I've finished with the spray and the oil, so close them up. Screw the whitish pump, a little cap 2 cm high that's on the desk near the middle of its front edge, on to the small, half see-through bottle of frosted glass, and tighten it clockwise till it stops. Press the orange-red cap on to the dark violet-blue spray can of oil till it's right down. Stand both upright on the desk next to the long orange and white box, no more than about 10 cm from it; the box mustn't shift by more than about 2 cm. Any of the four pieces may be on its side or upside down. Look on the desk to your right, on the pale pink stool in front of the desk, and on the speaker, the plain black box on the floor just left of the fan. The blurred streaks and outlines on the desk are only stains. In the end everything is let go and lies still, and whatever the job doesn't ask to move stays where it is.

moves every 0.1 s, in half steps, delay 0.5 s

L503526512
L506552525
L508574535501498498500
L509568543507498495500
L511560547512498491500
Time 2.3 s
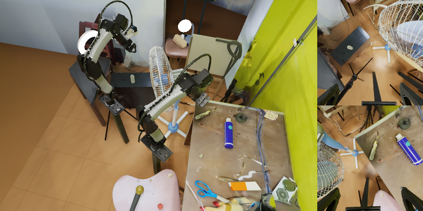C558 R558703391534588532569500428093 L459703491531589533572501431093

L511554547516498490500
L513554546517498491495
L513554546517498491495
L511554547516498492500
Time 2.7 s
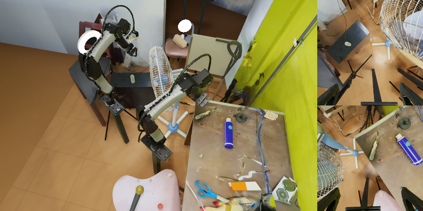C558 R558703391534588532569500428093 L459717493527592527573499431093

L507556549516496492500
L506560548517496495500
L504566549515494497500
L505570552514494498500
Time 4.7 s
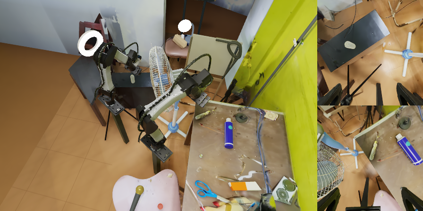C558 R558703391534588532569500428093 L457786513514590542587509451084

L494562556535462492500
L496560560537462491500
L500554568540460491500
L505550578546458490500
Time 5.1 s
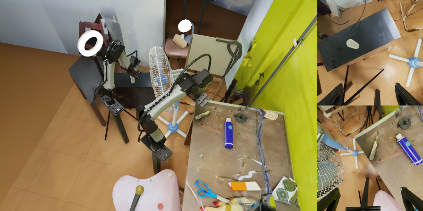C558 R558703391534588532569500428093 L455800518507587549593512464079

L506548576547458489500
L502552565547458489495
L495554555547458489495
L490558548547456489500
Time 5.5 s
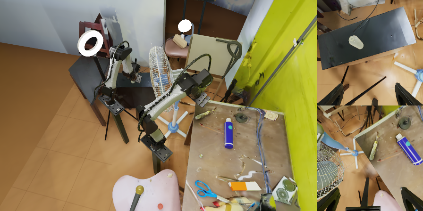C558 R558703391534588532569500428093 L452815521498582557597516481079

L488560541547458489500
L483556535547460489500
L478548528543464488500
L478532521536468490500
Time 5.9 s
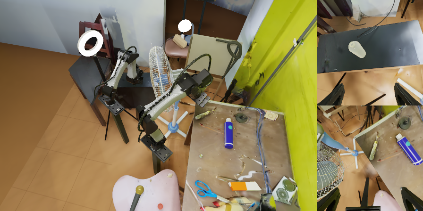C558 R558703391534588532569500428093 L453828530489571570599515500075

L477520523529474492500
L480514522525480494500
L481514521519484495500
L480518512515486497500
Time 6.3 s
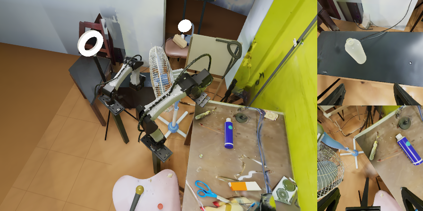C558 R558703391534588532569500428093 L452841534479558579598511518075

L479516507512488497500
L477514507512488497500
L477514507510488497500
L477512510508490499500
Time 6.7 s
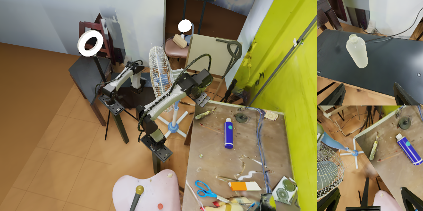C558 R558703391534588532569500428093 L451845538474550583596505527075

L479510511507492498500
L481508508506492499500
L483506502504494501500
L487506497
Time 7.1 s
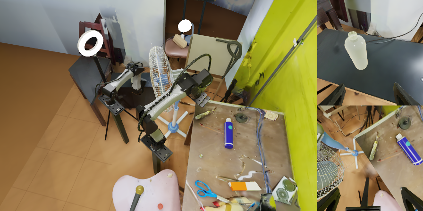C558 R558703391534588532569500428093 L450848539472547584595503530075

L487506497
L487504497
L487504497
L488504496
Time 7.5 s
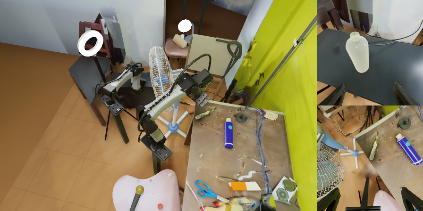C558 R558703391534588532569500428093 L449848541471546584595502531075

L491500498
L496498502
L499496504
hold
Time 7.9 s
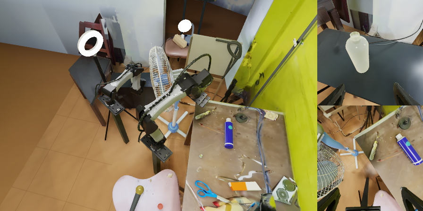C558 R558703391534588532569500428093 L448849540471546584595502532075

hold
hold
hold
L483508522
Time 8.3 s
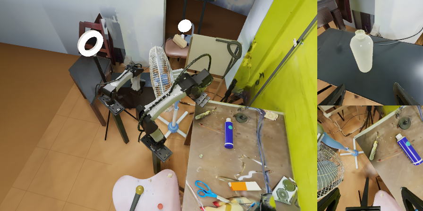C558 R558703391534588532569500428093 L447849540469545584594502533075

L467514538
L467516538
L476520534497506500500
L492524529496510499500
L501524531496510499500
L507520523496510499500
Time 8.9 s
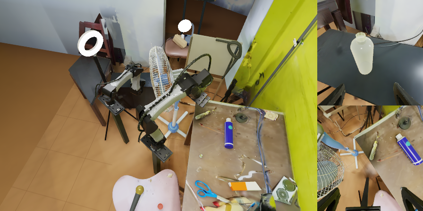C558 R558703391534588532569500428093 L445849543468543584594501535075

L502522517493508499492
L501524511492508501492
L501528508490508503500
L501526508490508503500
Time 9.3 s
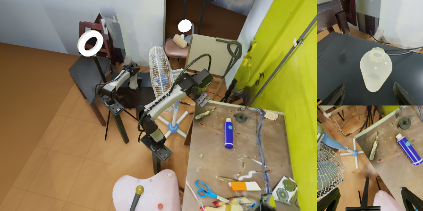C558 R558703391534588532569500428093 L439851549467542584593500537075

L505524504492508501500
L505522504492508501500
L505522507492508501500
L503522505492508501500
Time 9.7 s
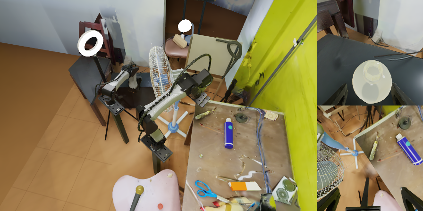C558 R558703391534588532569500428093 L438852553467542585593499537067

L503520502492506501482
L507518498493506499482
L509516495493506499491
L509516495493506499500
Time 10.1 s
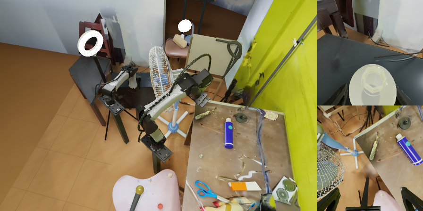C558 R558703391534588532569500428093 L438853555467542585593500536067

L509516495493506499500
L508512496494506501500
L507508498497504500460
L506504499497504500460
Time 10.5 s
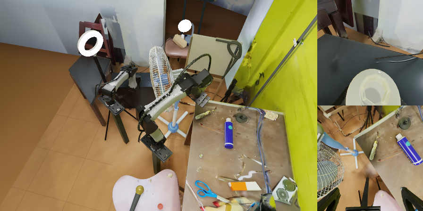C558 R558703391534588532569500428093 L437854556467542584593500536050

L503500500500502500464
L503500500500502500464
L503500500500502500464
hold
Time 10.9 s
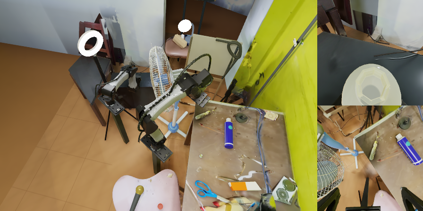C558 R558703391534588532569500428093 L438856555469545584594501534036

hold
hold
hold
hold
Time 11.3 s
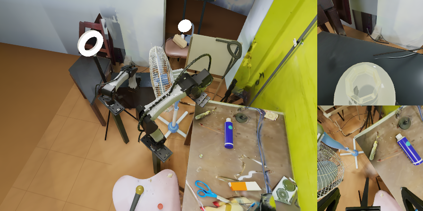C558 R558703391534588532569500428093 L438856555469545584594501534036

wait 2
L503472500497500500490
L506442502496502499490
L514416498487508500490
L527388514485512496490
L538366530491514493490
L538378543499510492490
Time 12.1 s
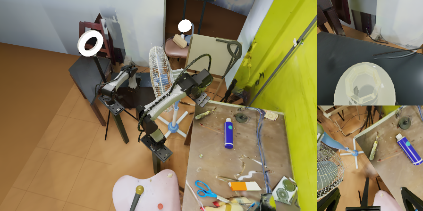C558 R558703391534588532569500428093 L438856555470545584594501533036

L536388526495512491490
L532402498485516493490
L527408478478518495490
L530400481481518492490
